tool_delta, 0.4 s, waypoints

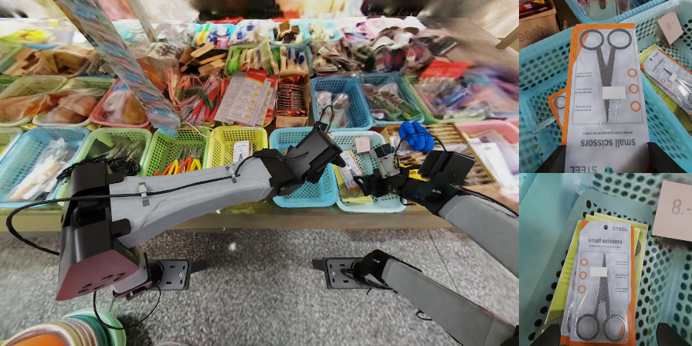R 365 478 238, -14 74 66, 94 -10 32, 75. L 147 408 257, 44 65 62, 85 -7 -52, 64. Camera 575, -1 89 46, 100 1 0

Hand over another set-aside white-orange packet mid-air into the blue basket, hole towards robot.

R489502499496497505499 L445487547536504470493
